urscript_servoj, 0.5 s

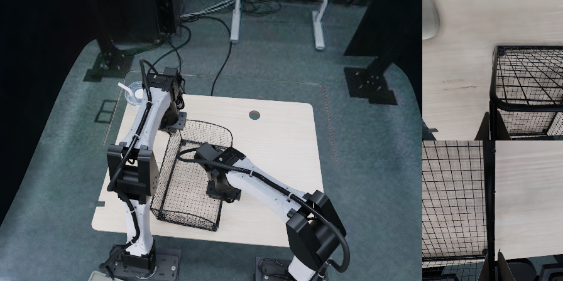R joints 47 103 78 -67 1 53, 218 5 88, -2 -3 -100, -11 -99 3, 6. L joints -5 123 118 -85 1 1, 410 194 143, 1 -1 -100, -10 -100 1, 4. Camera -34 32 910, 48 3 -87, 8 -100 1
servoj([0.8246, 1.8047, 1.3674, -1.1741, 0.0132, 0.9328]) # right
rq_move(239) # right
servoj([-0.0857, 2.1390, 2.0528, -1.4866, 0.0230, 0.0161]) # left
rq_move(243) # left

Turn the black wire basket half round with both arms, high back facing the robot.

servoj([0.6490, 1.7769, 1.4113, -1.2215, 0.0141, 0.3599]) # right
rq_move(255) # right
servoj([-0.0715, 1.9017, 1.7887, -1.4307, -0.0095, -0.3581]) # left
rq_move(255) # left
